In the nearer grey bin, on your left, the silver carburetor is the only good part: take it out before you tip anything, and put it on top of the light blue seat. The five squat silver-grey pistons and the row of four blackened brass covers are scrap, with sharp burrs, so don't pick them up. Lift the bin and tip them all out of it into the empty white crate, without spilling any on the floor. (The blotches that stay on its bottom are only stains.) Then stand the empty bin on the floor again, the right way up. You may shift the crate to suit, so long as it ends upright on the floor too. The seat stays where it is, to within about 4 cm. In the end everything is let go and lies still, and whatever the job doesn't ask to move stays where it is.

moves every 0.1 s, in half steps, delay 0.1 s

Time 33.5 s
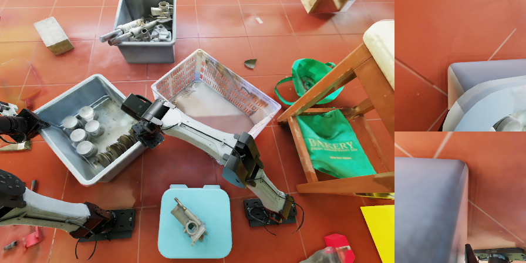C568 R449661296457590490568525431016 L355657310501592538564470571015

R488372502515500526490 L496380533535504514490
R490378500514500524490 L496406533530504511490
R490384500510500523490 L497430533527504505490
R490390500510500523490 L496442533525502504490
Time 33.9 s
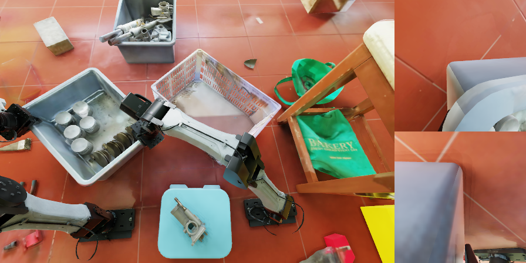C568 R449659296456590492568527432015 L355649310497591542565470570016

R490390500510498523490 L496442533525502504490
R490388502510500523490 L496442535525502504490
R488388502510500523490 L496442535525502506490
R488388502510500523490 L496442535525502506490
R488388502510500523490 L494442534525502506490
R488390502510500525490 L492442534525502506490
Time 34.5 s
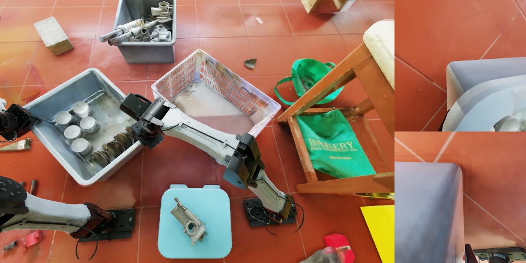C568 R450659296457590492568526432015 L356649310497591542565470569016

R486390502510500525490 L492440534527502505490
R487392504512498524490 L492440536527502505490
R485394505512498524490 L492440536527502505490
R485394505512498524490 L492440538527502505490
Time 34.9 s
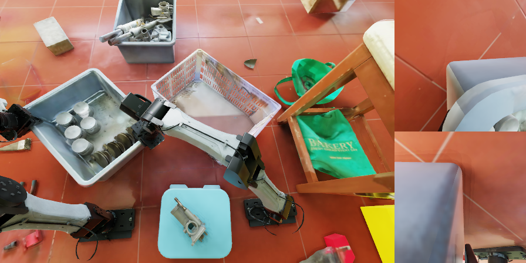C568 R450659296457590492568526431015 L356649310498591542565470569016

R485394505512498524490 L492440538527502505490
R483394505512498524490 L492440538528502507490
R483394505513498526490 L490440538528502507490
R483396505513498526490 L490440536528502507490
R483396505513498526490 L490440536528502507490
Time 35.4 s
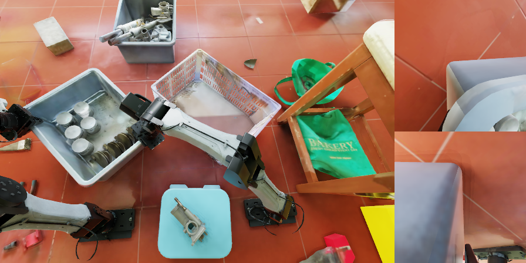C568 R450659296458590492568526431015 L356649310498591542565469569016

R483396505513498526490 L490440536526502508490
R483396505513498526490 L490440536526502508490
R483396505513498526490 L490440536528502507490
R483396505513498526490 L488440537528502507490
R481400505511498527490 L488442537526502508490
R478404504511496527490 L486442535526500508490
R472412505509496527490 L481444534524500510490
